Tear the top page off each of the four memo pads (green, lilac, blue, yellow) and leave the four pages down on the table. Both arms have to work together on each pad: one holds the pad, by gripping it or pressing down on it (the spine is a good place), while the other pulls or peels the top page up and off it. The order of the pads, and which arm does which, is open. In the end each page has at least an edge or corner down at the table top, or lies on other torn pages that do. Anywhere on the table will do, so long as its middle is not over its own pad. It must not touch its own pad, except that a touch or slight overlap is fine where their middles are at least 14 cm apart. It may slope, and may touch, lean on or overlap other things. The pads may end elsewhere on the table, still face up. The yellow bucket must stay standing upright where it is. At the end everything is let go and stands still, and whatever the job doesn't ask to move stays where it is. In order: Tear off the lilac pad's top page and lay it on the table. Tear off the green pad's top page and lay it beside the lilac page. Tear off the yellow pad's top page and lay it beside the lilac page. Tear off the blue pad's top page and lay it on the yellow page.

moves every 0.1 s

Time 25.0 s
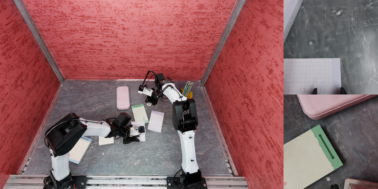C551 R509701399445582513527504596000 L498718340567574501502499400023

L497508502
L496508500499499503500
L495508500499499503500
L496508499498499503500
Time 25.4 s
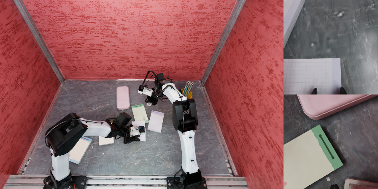C551 R508701399445582512527504596000 L498718340568574501502500400023

L496507498498500503500
L496507497498500503500
L495507497498500503500
L495507497498500503477
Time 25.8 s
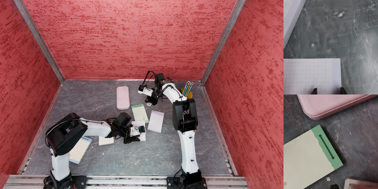C551 R508701399445582512527504596000 L498718340568573501502500400016

L495507497498500503477
L495508498498499504491
L495507498498499504492
L495507498498499503492
